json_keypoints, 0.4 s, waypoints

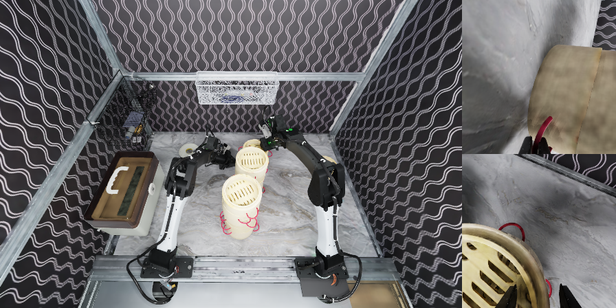R 537 -120 145, 52 22 -82, 41 -91 1, 37. L 502 21 25, 8 -88 -47, 7 -47 88, 7. Camera -115 57 895, 62 0 -79, 0 -100 0
{"right": {"points": [474.4, -146.4, 243.5, 525.8, -93.8, 144.5, 548.9, -145.9, 145.2]}, "left": {"points": [492.9, 126.0, 81.6, 502.8, 14.4, 36.4, 501.0, 27.1, 12.8]}}

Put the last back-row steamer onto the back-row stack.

{"right": {"points": [466.4, -150.0, 290.8, 521.5, -94.7, 194.7, 545.4, -150.0, 195.5]}, "left": {"points": [492.9, 126.0, 81.6, 502.8, 14.7, 36.0, 501.1, 26.6, 13.6]}}
